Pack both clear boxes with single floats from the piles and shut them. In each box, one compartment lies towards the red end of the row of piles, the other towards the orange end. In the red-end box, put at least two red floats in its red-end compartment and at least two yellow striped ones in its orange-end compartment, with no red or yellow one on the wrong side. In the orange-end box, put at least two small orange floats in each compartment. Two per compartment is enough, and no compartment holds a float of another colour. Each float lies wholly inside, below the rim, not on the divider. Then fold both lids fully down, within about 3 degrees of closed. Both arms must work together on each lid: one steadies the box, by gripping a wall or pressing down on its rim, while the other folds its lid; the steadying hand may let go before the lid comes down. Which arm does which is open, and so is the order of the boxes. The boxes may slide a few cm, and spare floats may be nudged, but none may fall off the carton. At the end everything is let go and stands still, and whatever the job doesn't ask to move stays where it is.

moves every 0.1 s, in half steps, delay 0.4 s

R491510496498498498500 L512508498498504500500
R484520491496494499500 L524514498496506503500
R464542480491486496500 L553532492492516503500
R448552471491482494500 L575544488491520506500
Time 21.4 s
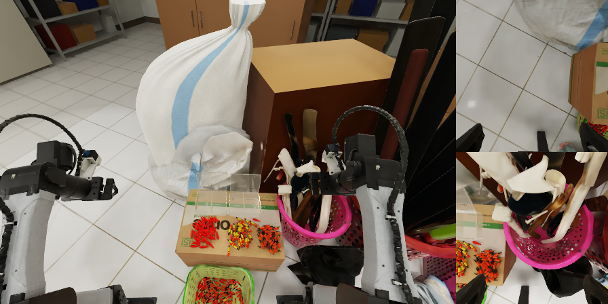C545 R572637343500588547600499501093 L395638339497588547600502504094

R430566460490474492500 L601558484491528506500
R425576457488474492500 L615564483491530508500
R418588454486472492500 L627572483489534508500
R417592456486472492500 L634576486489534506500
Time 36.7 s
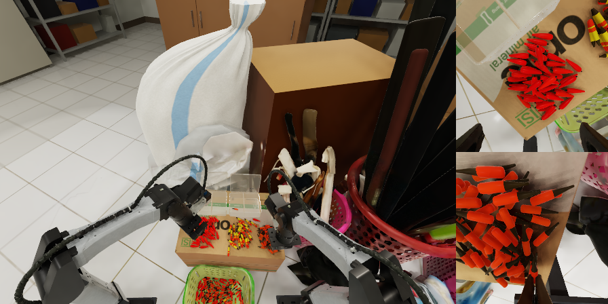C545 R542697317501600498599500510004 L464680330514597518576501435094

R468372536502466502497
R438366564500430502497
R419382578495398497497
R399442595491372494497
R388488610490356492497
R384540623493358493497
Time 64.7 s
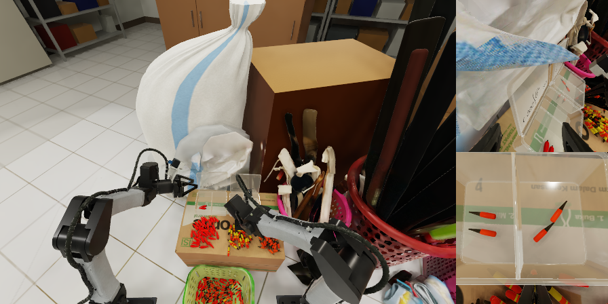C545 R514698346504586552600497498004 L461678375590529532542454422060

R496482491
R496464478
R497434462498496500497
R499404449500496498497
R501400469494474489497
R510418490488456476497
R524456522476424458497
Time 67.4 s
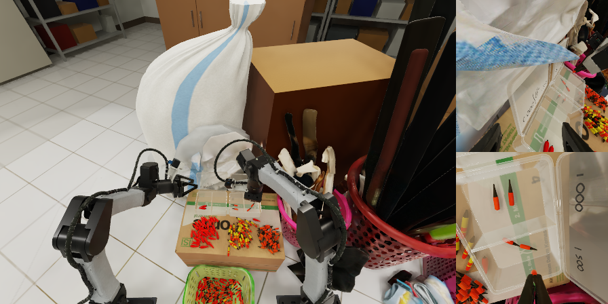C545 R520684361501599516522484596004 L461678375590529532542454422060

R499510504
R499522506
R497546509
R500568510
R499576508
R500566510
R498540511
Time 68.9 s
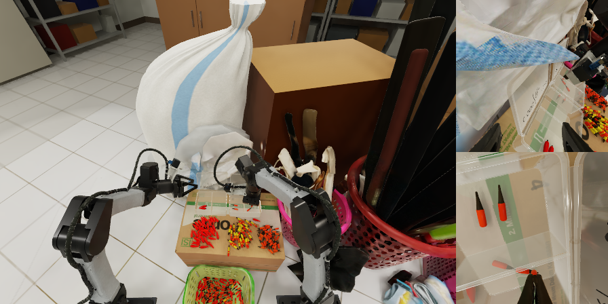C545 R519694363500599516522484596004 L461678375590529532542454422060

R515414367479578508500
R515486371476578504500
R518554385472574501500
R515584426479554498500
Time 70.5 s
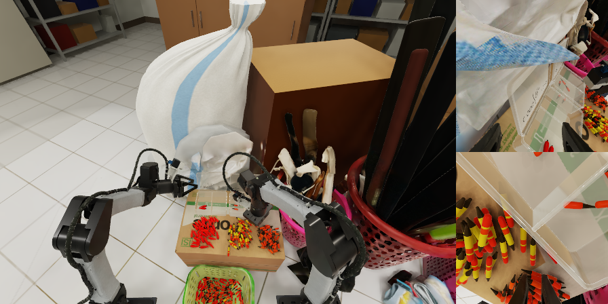C545 R522693338502600498568500574015 L461678375590529532542454422060

hold
hold
hold
R500506500
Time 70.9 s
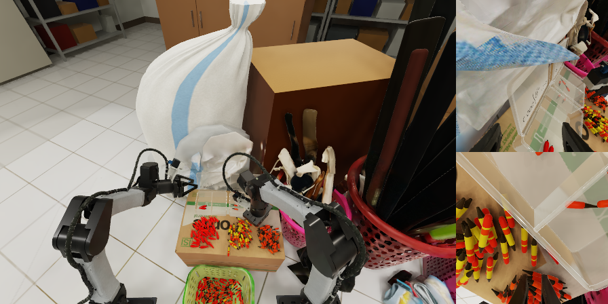C545 R522694338502600498568500573015 L461678375590529532542454422060

R498512500
R498526500
R496534503
R497534505
R495532507
R496522509
R497518507
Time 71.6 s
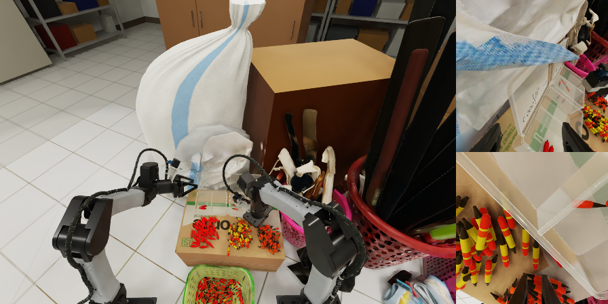C545 R522695337502600497568501573015 L461678375590529532542454422060

R499514504
R500514502
R500514500
R500512500
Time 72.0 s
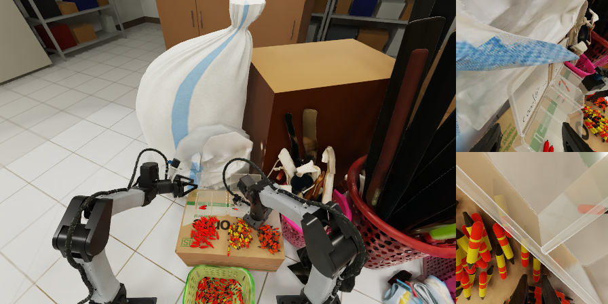C545 R522699337501600499568500573015 L461678375590529532542454422060

R500508500500500498485
R500504500500500500485
R502504500
R502504498
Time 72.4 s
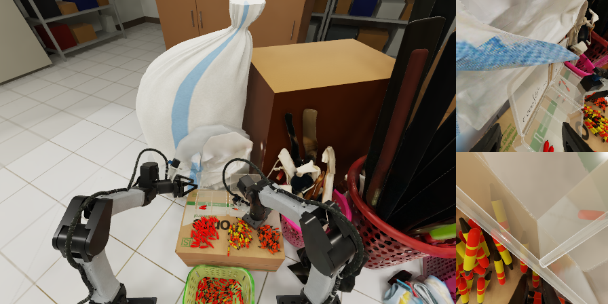C545 R522699338501600499568500573015 L461678375590529532542454422060

R504504497
R504502497
R504502497
R505482495
R505462493
R500424490
R500386488502504500496
R460368513519524505496
R428368529534544508496
R389404549547570514496
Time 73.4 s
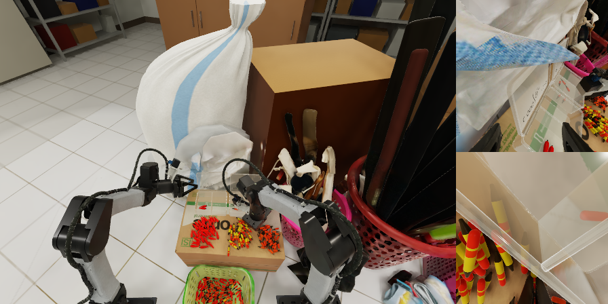C545 R522699337502600497568501573004 L461678375590529532542454422060

R367438565556590518496
R362476582558602526496
R359498599561606536496
R390504599555590537496
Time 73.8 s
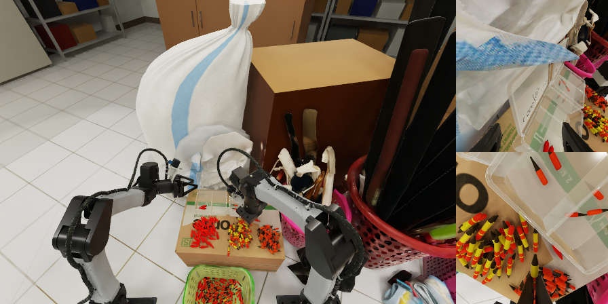C545 R514685339500600505575496566004 L461678375590529532542454422060

R416496597549572536496
R447476577538546528496
R466468559528528521496
R481468540519516515496
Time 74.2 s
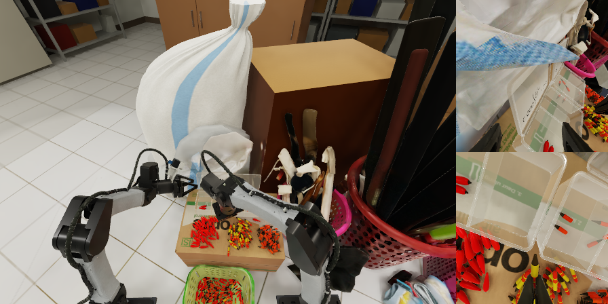C545 R493687346502596527595490531004 L461678375590529532542454422060

R485470529514510510496
R488472524514508508496
R490472524513506506496
R492474522511504506496
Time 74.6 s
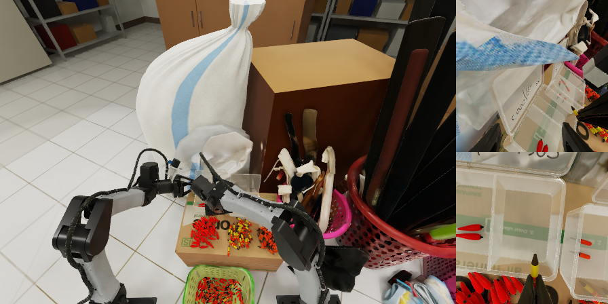C545 R486689353500592539600496509004 L461678375590529532542454422060

R493478516509502504496
R496484509
R498492502
R500494500
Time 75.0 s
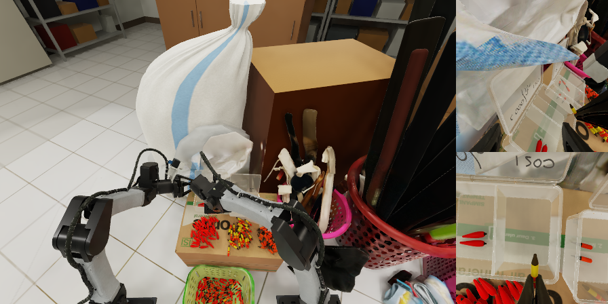C545 R485688355500591542600498505004 L461678375590529532542454422060

R500496500
R500496498
R500496498
hold
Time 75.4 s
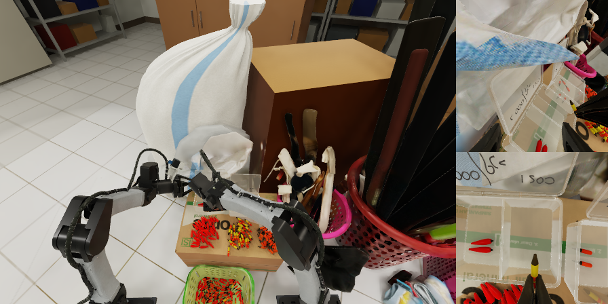C545 R484686357499589545600499504004 L461678375590529532542454422060

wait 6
R498502511
R494506523
R491524538
R490550548
R495574541493498495496
R494580534493496495496
R492566524496496499496
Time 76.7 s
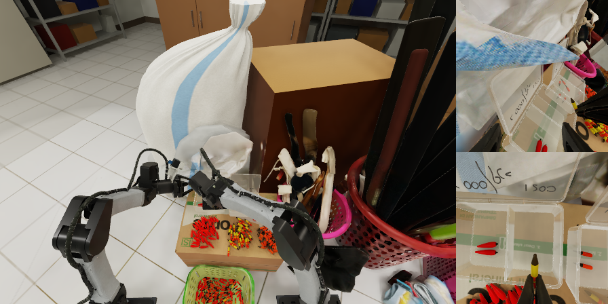C545 R483685358498589546600501504004 L461678375590529532542454422060

R489552520
R492540514
R497538507496496499496
R498534500494496499496
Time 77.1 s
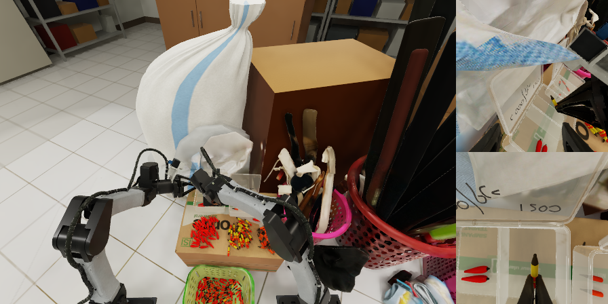C545 R483691365500589546600499503004 L461678375590529532542454422060

R500534498493496497496
R500516498493496497514
R502498498493496497512
R503462495493496497510
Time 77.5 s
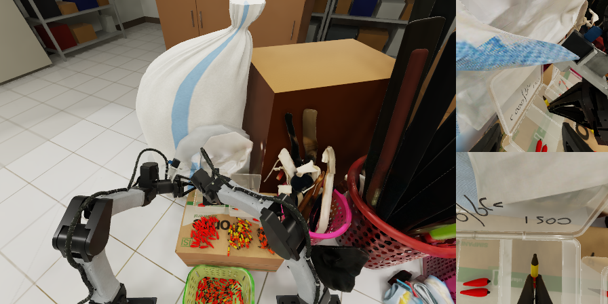C545 R482693368498588548600501503004 L461678375590529532542454422060

R505428493493496497500
R527424469482488493500
R552434442471482487500
R586464405452468480500
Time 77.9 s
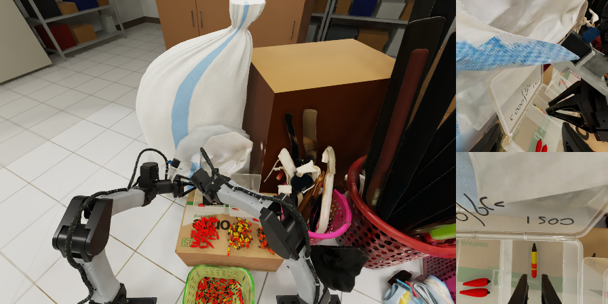C545 R482692368498588547600500504015 L461678375590529532542454422060

R605476381443460480500
R607488371438452483500
R607506361434448485500
R586540379441454488500
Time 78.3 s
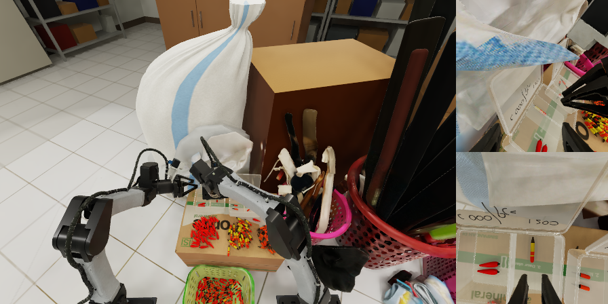C545 R484683365498591541600498509015 L461678375590529532542454422060

R565564399450462493500
R536566430467474498500
R515556457482482501500
R498528480493490507500
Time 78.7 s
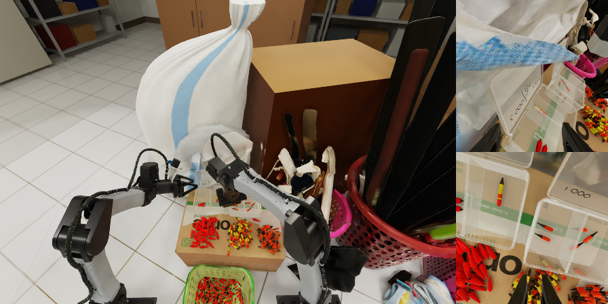C545 R500680351501599516596495528015 L461678375590529532542454422060

R494508491497494509500
R495498493499496506500
R500496490
R504496487
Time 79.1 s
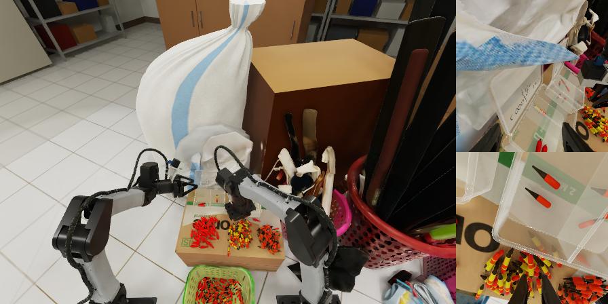C545 R507691341504600499592497540015 L461678375590529532542454422060

R503496485
R504496487
R504496489
R503496493
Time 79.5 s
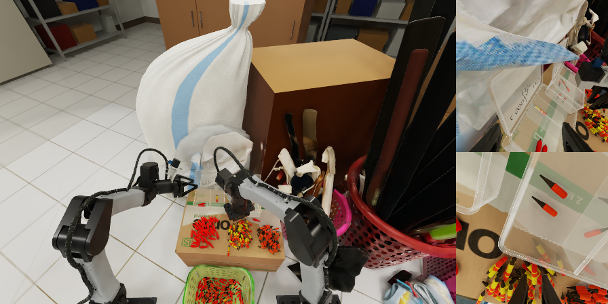C545 R505692342502600500591498541015 L461678375590529532542454422060

R503500493
R503500495
R504502497
hold
